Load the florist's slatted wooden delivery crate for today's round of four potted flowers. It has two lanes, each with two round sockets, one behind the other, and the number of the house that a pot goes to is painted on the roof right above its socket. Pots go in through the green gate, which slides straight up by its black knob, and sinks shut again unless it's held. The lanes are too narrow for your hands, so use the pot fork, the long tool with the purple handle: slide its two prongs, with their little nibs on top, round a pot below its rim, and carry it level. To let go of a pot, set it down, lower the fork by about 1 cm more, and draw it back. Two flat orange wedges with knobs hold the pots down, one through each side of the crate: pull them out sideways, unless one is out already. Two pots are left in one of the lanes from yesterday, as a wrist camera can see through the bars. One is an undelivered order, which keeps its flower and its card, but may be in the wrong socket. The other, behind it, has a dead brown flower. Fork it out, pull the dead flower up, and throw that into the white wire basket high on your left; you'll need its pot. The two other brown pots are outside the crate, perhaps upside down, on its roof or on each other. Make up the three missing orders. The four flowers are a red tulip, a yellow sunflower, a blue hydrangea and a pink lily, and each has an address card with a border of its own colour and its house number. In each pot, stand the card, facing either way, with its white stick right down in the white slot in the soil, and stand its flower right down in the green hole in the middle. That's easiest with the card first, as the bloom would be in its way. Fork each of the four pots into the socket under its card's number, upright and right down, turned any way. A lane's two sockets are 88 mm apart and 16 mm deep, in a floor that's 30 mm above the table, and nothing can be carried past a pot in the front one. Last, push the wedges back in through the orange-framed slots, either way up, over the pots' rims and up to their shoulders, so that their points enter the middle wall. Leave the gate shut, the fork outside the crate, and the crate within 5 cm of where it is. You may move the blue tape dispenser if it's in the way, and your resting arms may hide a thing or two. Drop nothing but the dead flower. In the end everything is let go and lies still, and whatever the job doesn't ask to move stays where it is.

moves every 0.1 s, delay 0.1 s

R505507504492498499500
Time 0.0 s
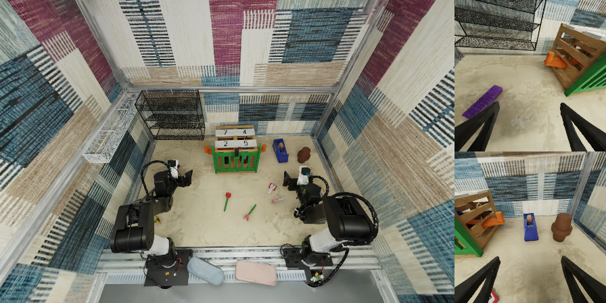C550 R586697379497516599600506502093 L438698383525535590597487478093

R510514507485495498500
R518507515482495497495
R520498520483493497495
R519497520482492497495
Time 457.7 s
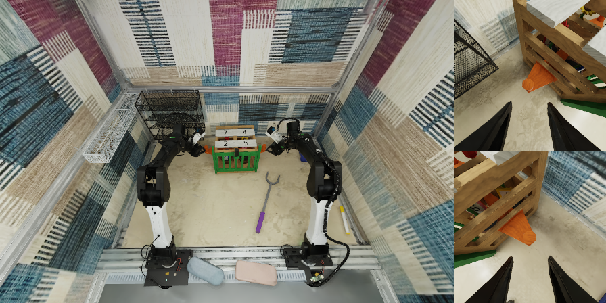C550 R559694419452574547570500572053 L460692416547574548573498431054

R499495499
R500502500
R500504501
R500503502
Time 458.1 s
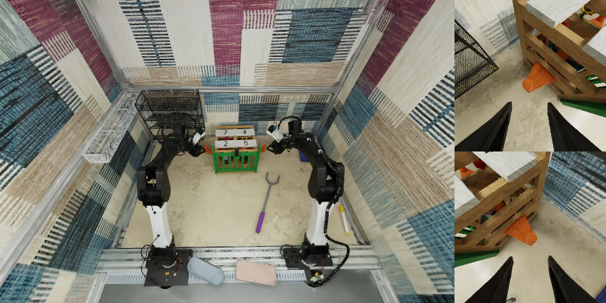C550 R559692418450573547569500572053 L460692416547574548573498431054

R500503502
R500502502
R500502502
R500502502
R500503501
R500503501
R500503501
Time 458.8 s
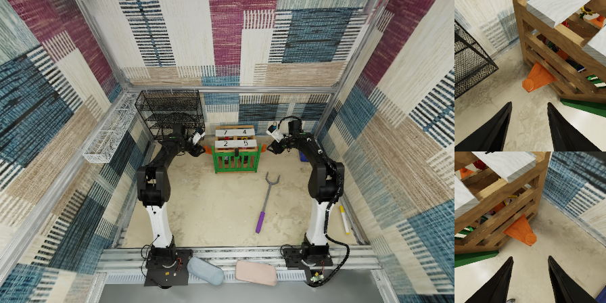C550 R559692418450573548569500572053 L460692416547574548573498431054

R500503500
R500503500
R500503500
R500503500
R500503500
R500503500
R500503500
R500503500
R500503500
R500503500
R500502500
hold
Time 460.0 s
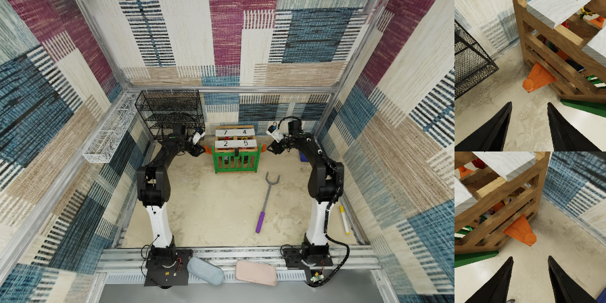C550 R559692419450573547569500572053 L460692416547574549573498431054

done
